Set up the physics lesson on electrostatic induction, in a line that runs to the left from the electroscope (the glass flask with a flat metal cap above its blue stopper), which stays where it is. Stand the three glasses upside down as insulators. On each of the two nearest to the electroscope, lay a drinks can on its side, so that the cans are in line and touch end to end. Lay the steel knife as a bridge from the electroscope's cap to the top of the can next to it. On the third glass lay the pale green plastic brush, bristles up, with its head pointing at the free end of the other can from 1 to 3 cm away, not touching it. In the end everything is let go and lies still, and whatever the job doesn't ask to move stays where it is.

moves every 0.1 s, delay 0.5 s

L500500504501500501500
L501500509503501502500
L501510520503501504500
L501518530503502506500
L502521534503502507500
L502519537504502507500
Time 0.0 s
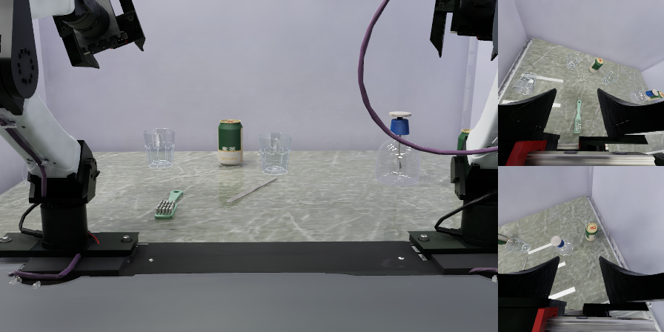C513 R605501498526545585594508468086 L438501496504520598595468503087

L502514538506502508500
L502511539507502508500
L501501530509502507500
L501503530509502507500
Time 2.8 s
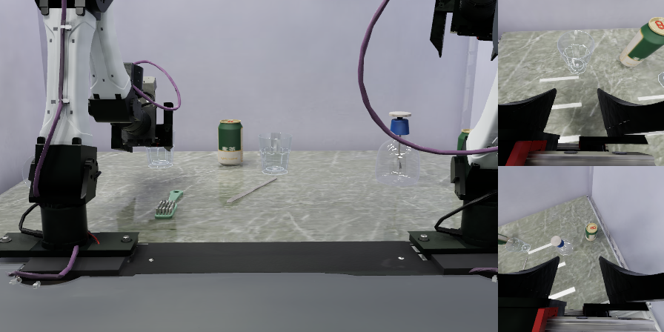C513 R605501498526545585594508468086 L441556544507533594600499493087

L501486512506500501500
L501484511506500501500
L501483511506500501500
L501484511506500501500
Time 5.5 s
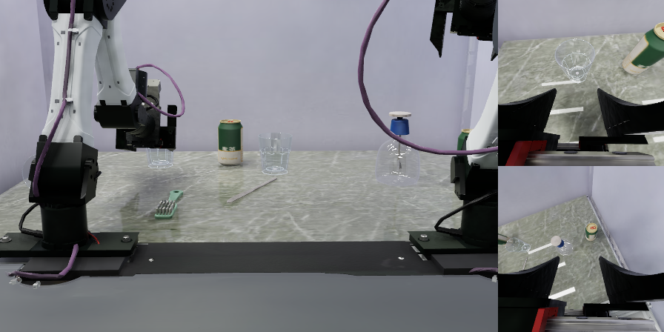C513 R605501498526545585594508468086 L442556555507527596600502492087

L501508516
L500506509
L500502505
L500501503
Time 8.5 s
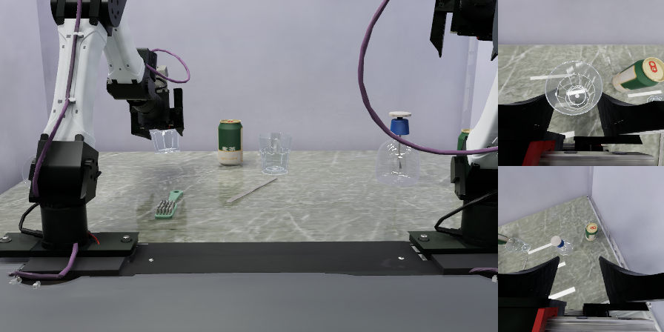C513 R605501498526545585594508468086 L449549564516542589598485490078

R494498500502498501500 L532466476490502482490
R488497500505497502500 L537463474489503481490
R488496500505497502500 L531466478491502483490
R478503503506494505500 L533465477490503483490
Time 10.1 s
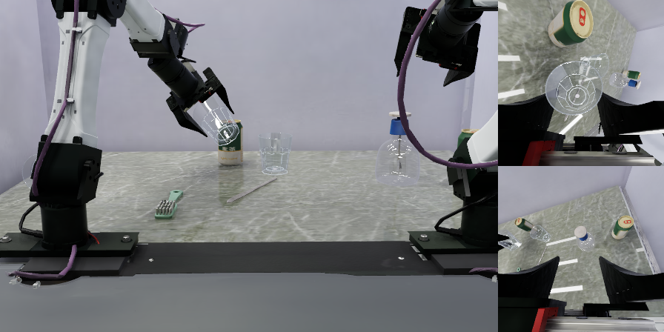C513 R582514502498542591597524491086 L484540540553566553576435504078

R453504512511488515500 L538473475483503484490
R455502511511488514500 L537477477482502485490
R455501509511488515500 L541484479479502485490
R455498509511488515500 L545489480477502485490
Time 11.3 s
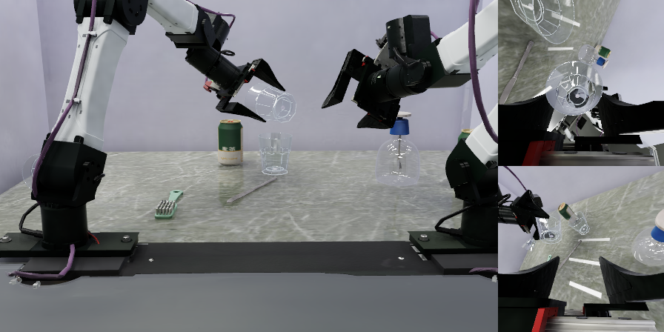C513 R547531508459525588583549525086 L514530527576560523553421531078

R491495499504497504500 L514493497495501494490
R492497499503497504500 L513494497495501495490
R493500499502497503500 L512495496495501495490
R493500498501497503500 L512495497495501495490
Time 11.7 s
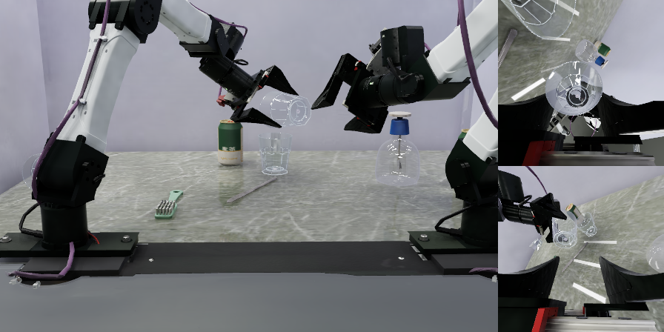C513 R542532509453518586579553531086 L522534526579560515550424541078

R493499498502497503500 L512494496496501495490
R494498498502497503500 L510491497497501495490
R495498497502498502500 L508489496498501495490
R496497497502498502500 L507487497499502495490
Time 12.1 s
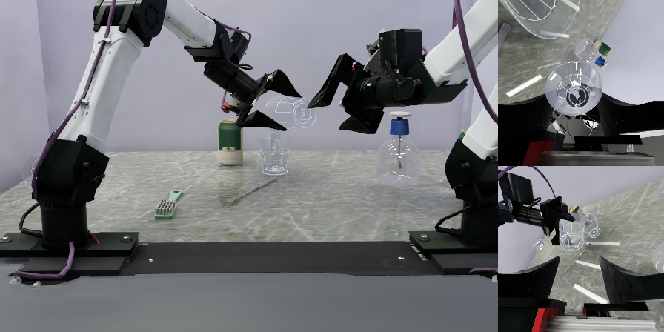C513 R540532509452517586577554533086 L524536526579560513549425545078

R497496497502498502500 L506487497499502495490
R498496498502498502500 L506488497499502495490
R498496498 L505489496499501496490
R498497498 L504490497499501496490
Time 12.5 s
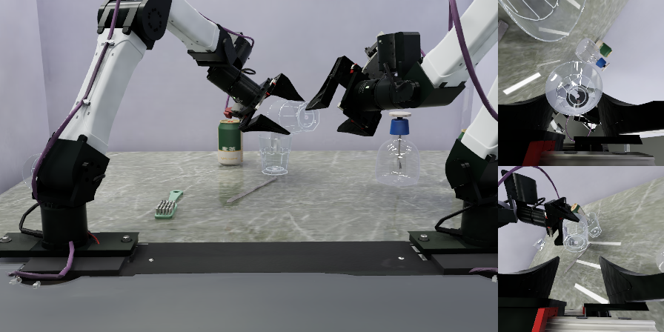C513 R539532510451516585576555534086 L526537526579560512548426547078

R498497499 L503492497
R499498500 L502494498
L501495499
L500497499
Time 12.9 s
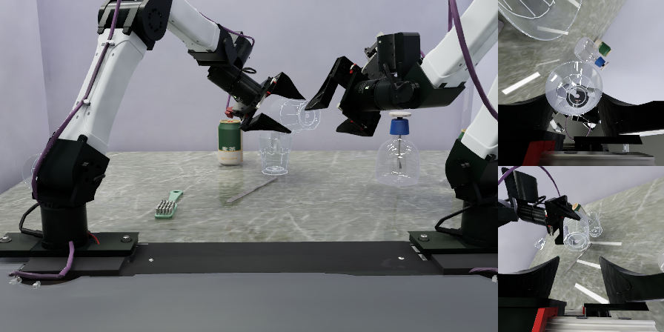C513 R539532509449515585576555535086 L526536526581558511547426547078

L499497499
L499498500
L499498500
L499498500
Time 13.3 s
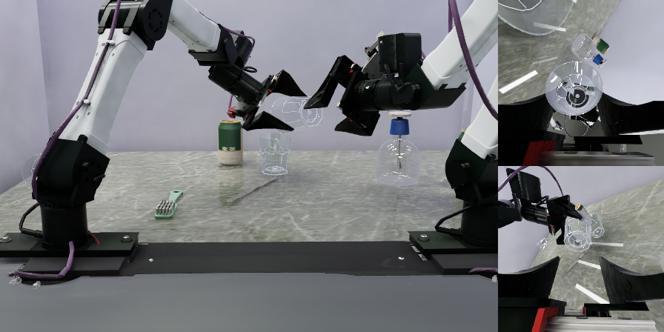C513 R538531509448514585575556537086 L527535525582556510546425548078

L499498500
L499498500
L499498500
L499498500
L499498500
hold
R497500504
R494500508
R488500517499499500500
R482493526
R478487533503499502500
R477485533505499503500
R481486528505499503500
R484486523505500503500
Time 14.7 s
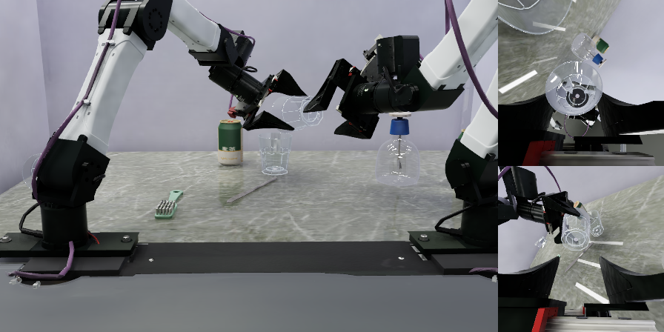C513 R538536510448518584576556534086 L527535525582556510545425548078

R489484516505500503500
R491483512505500502500
R495484508505500502500
R496486507504500502500
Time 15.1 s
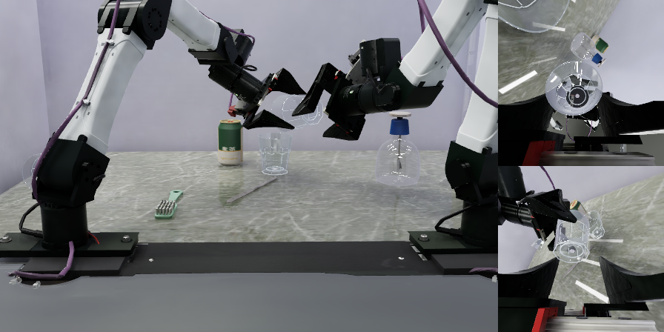C513 R532537519448520583576556534086 L527534525582556510545424547078

R497488505504500502500
R497488505503500502500
R497488505504500502500
R497488505503500502500
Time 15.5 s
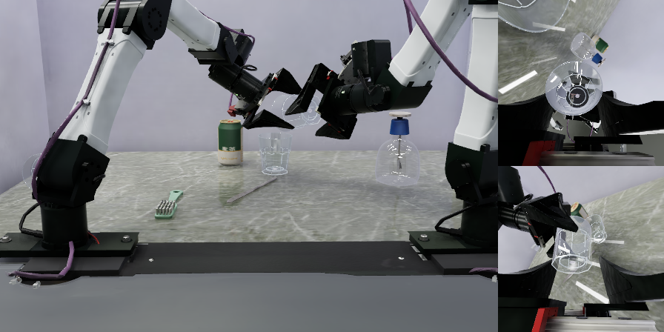C513 R530536522447518583575556535086 L527534525582556510545424547078

R497489504503500501500
R498492503
R499496501501500500466
R500499499500500500466
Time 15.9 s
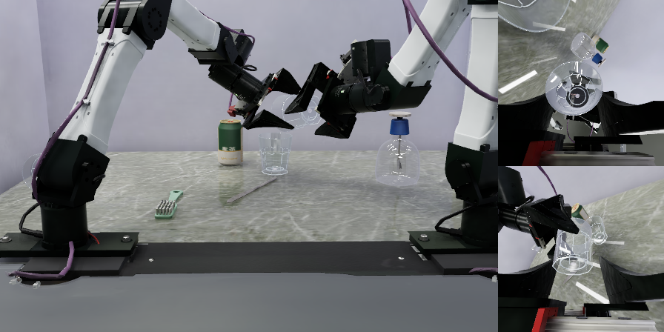C513 R530536522447518583575556536086 L527534525582556510545425548078

R500500499500500500474
R501501499500501500483
R501501499500501500483
R501501499500501500483
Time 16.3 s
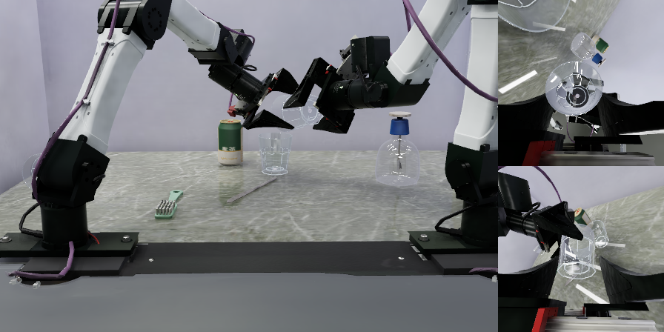C513 R529533523447515583574556537082 L527534525582556510545425548078

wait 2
L500501500500500500514
L500501500500500500510
L500501500500500500509
hold
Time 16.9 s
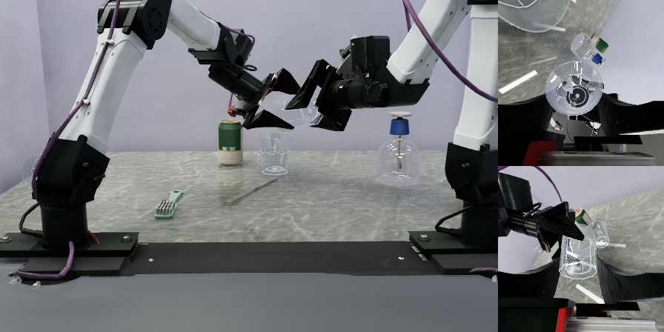C513 R529533523447515583574556537070 L527534525582556510545425547078

hold
R502499501
R501498501
R501498501
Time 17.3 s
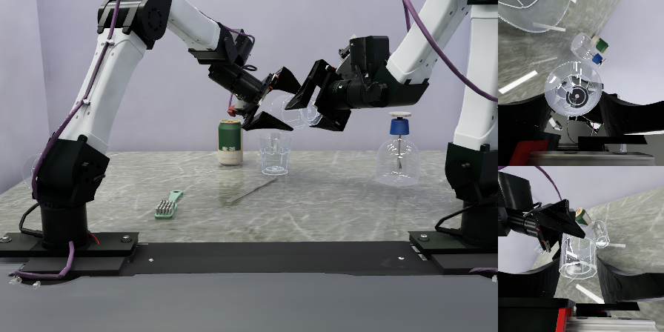C513 R528533523447515583574556537070 L527534525582556510545425547086

R500498501
R500498501 L498499499
R500498500 L496498499
R500498500 L490494499
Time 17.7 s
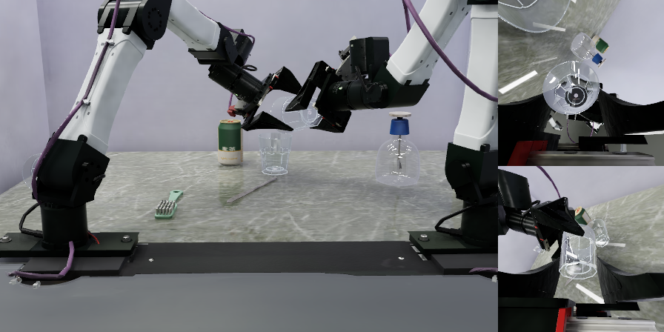C513 R528534523447515583574556537070 L527534525582556510545425547086

R500498500 L485491497
R501493501500499499490 L476485495
R502489501499499498490 L467481495499501501500
R504492501494499495490 L458480494500501504500
R507495502490499491490 L454480493501503506500
R508498503489500490490 L461485491501503506500
R510506501486499488490 L460491491502505510500
R511513497483498486490 L457499490502506513500
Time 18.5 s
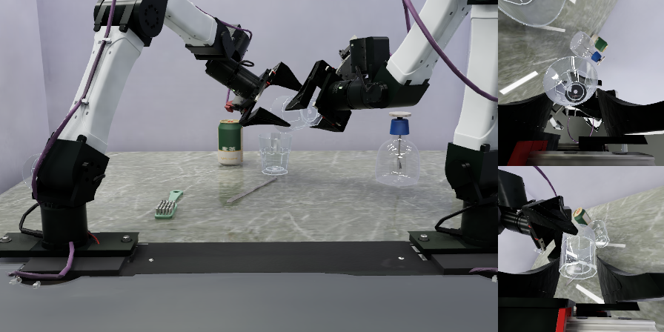C513 R529533523447515583574556537070 L523530525582556511545424546086

R512515496482498486490 L455503491502507515500
R513513495482498486490 L450510493501506517500
R512512493482497486490 L447516492500506519500
R513512492482497486490 L446521491499507520500
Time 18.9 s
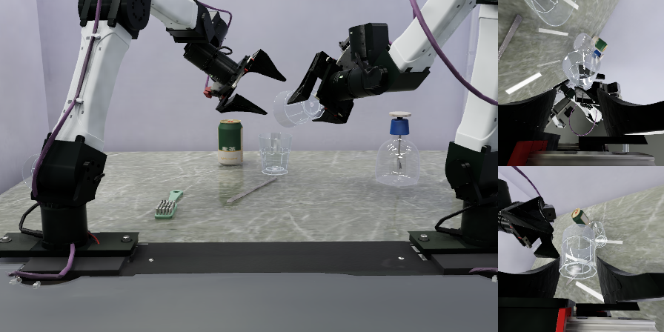C513 R530530524449523583577555532070 L511524524579560513549425544086

R510510492486497489490 L460520492498506516500
R511514491485497489490 L459522492497506516500
R511517491483496488490 L457526492497506517500
R513517493481497487490 L450528493497506519500
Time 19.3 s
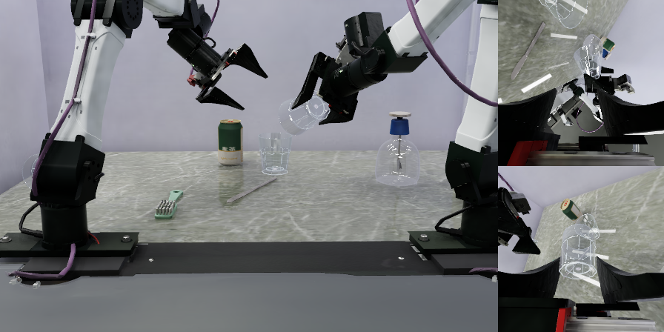C513 R533533524453541579583550523070 L499523523572568512560430538086

R510514494484497489490 L459526496496505516500
R510517492483497489490 L457525496496505516500
R511520490481497488490 L457526496495506517500
R512518492480497487490 L450530494494507519500
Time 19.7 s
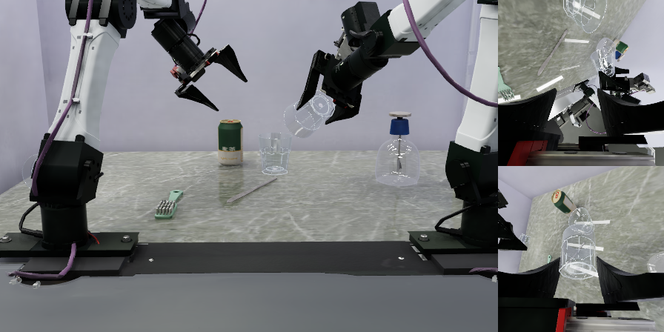C513 R536534523457552574587545519070 L488525522563577511571437533086

R511515493484497489490 L458527495494505515500
R513516491483497489490 L456527495494505516500
R513517491482498488490 L454526494494506517500
R514516493480498487490 L449527494494507519500
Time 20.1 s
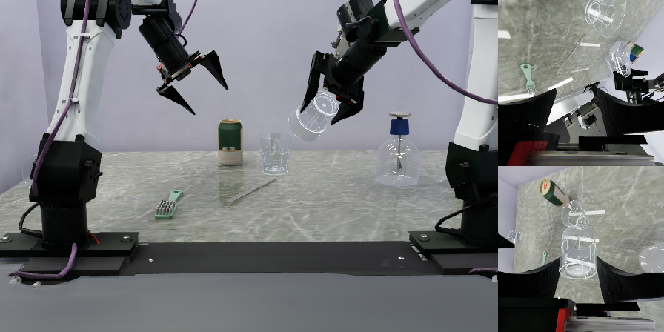C513 R538535523461564567591540514070 L477527521553584511579446528086

R512514493483498489490 L458524495494505515500
R513515491482498488490 L456523496493505515500
R515516490481499487490 L454523496493506516500
R514515493479499486490 L447524496493507518500
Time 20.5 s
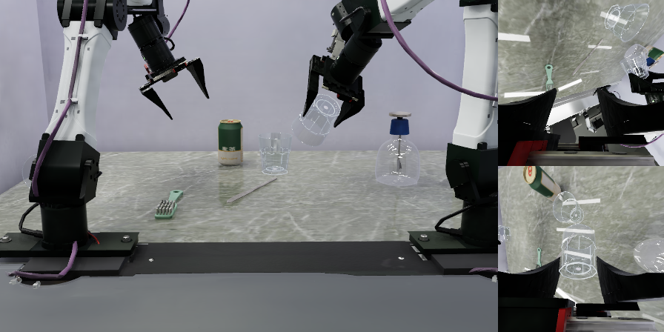C513 R540537524466574558593534511070 L466531521542590509587457524086

R514515491483499488490 L456522495493505515500
R515516488482499487490 L455521495492506516500
R516516486480499487490 L454520495492506516500
R514515491479499486490 L448521496492507518500
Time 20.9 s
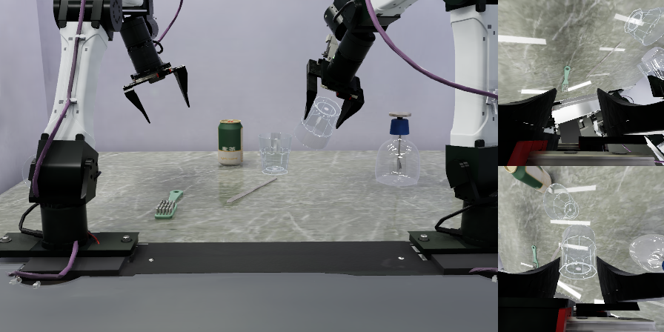C513 R540538525471582549596528509070 L454534521531595509593468520086

R513514490482498488490 L456519495492505515500
R515517485480498487490 L453518495492505516500
R516519481479498486490 L452516496492506516500
R515518485478499485490 L446516497491507518500
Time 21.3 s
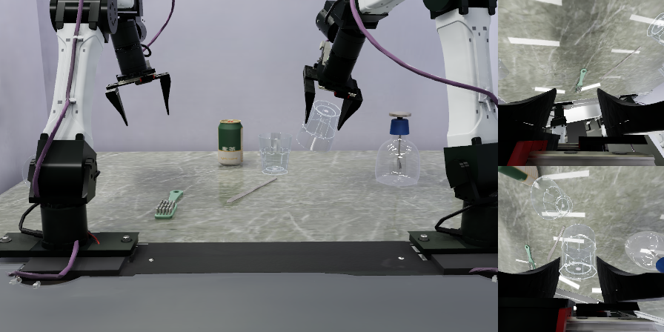C513 R541540526479589540598521506070 L443536522519598508597480516086

R514517484481499488490 L456515496491505515500
R514517479481498489490 L454515496490506516500
R514516476482498490490 L453514495489506517500
R512514479483498490490 L449513496489507518500
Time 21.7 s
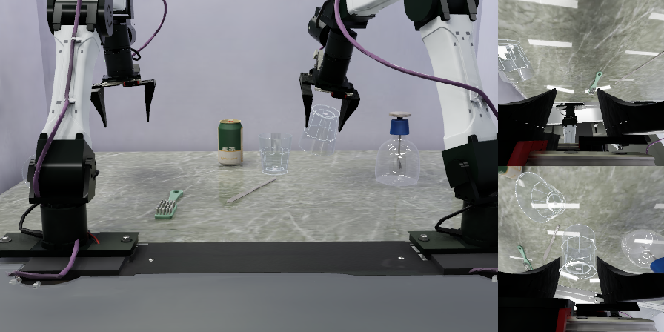C513 R542543529486594530599514504070 L432538522507600507599493511086

R511512481486498492490 L457513495490505514500
R511510480487498493490 L461514493489504514500
R511505480489498494490 L466513494489504513500
R510503481490498495490 L468514496489504513500
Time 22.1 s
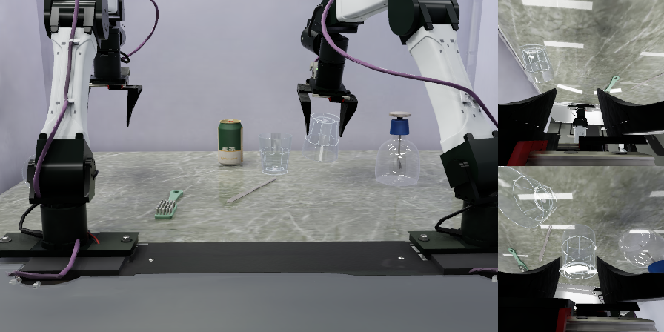C513 R543546529492597522600507503070 L422539523495600506600504507086

R509503483491498495490 L469515496489504511500
R508503483491498495490 L471514495490503510500
R507503485492498496490 L475512495491502509500
R507504486493499496490 L479512495491501508500
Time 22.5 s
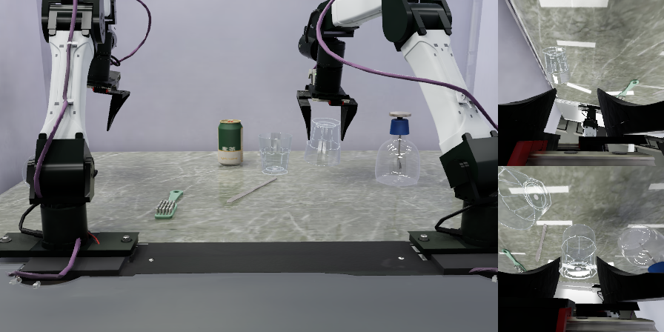C513 R544549529496599516600504502070 L411540523482598503598517501086

R506503488494499497490 L481514496491501507500
R504501491496500498490 L481517497491501507500
R502500495 L481518495490501507500
L482516495491501506500
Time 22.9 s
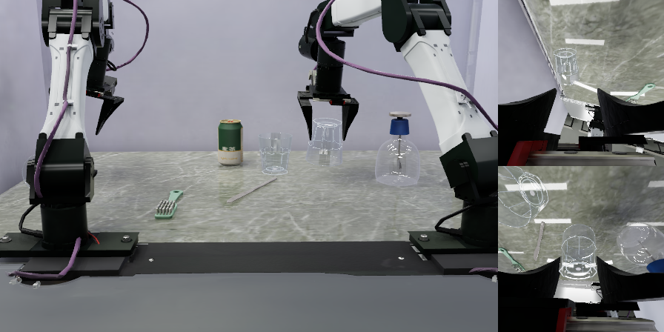C513 R545549527497599513600502503070 L405541524475597500597525497086

L485514495492500505500
R499500502 L487513495493500504500
R499500502 L489513495493499504500
R499500502 L489513495493499504500
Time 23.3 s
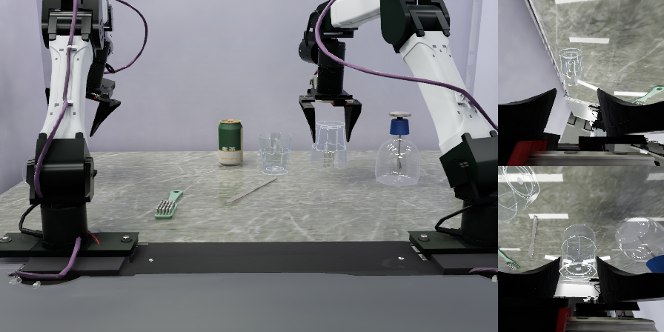C513 R546549524500600508600500504070 L402542524472596499596528495086

L490513494493499503500
L491512495493499503500
L494506495495499502500
L497500497
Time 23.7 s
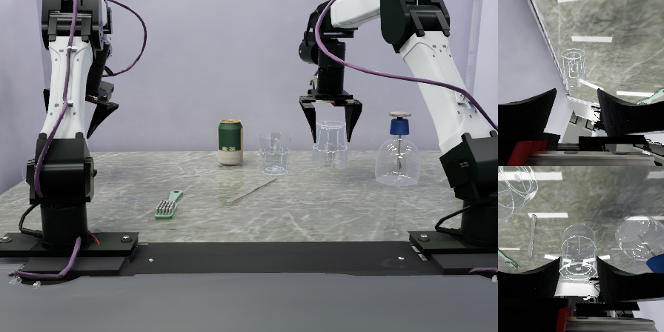C513 R546549524500600508600500504070 L401542524470595498595530494086

L500496498
L501495499
L502497499
L502498499
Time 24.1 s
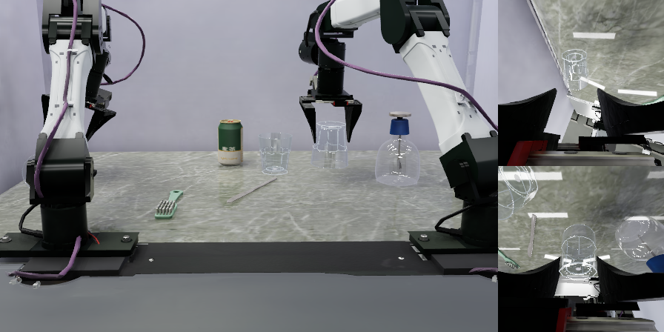C513 R546550524500600508600500504070 L399547523468594493595532493086

hold
hold
hold
R499501502
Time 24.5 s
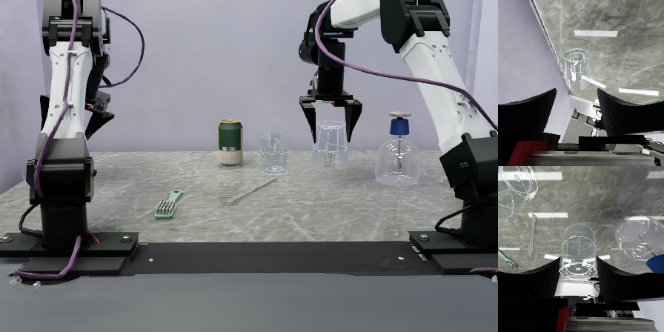C513 R546550524500600508600500504070 L398546523467594492594533493086

R499501502501500501490
R499510502
R500520502500500499490
R500529499
R502533497497500498490
R502531498497500498490
R502526499497500498490
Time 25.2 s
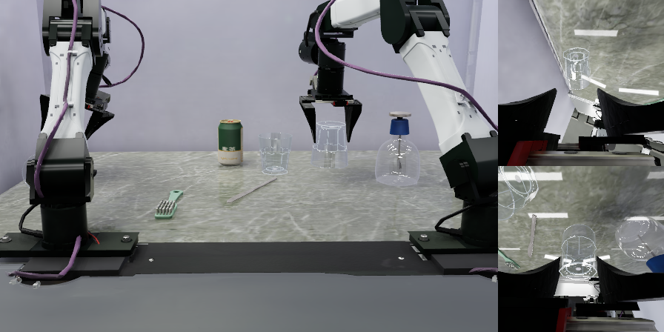C513 R546550524500600508600500504070 L398546523467594492594533493086

R501519499
R502514497
R502510496
R502508495
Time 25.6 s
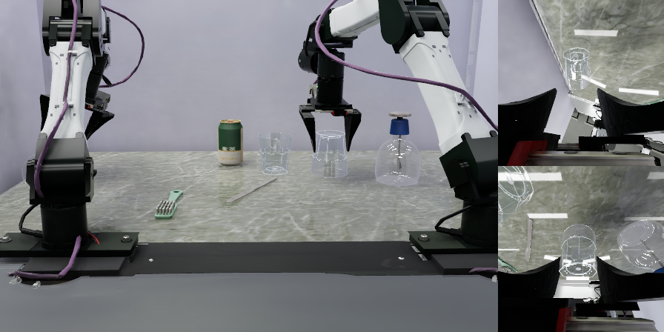C513 R546556525500600508600499504070 L398546523467594492594533493086

R502506495
R503506496
R503506496
R503506495
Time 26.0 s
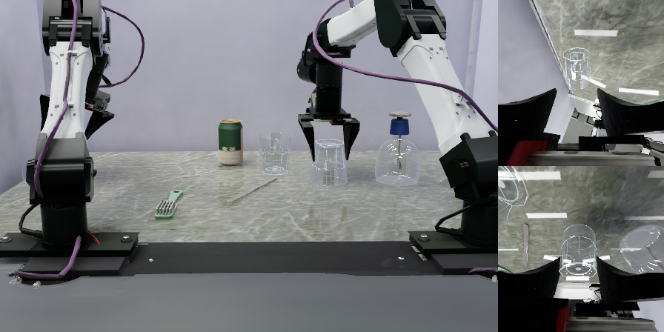C513 R546560525501600507600499504070 L398546523467594492594533493086

R502505495498500499517
R502505495498500499517
R502505495498500499516
hold
R499498503
